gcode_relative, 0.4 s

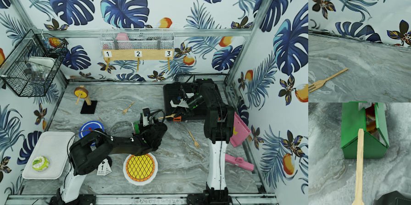R 417 -176 116, -18 73 -66, 97 25 1, 20. L 396 -10 140, 95 27 -14, 28 -96 3, 31. Camera -127 -58 898, 63 0 -78, -1 -100 0

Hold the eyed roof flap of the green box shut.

T1 G91 G1 X0.0 Y0.0 Z0.0 A0.0 B0.0 C0.0 S9.2
T2 G91 G1 X-8.2 Y-4.1 Z-3.5 A0.1 B-0.1 C-0.4 S28.6
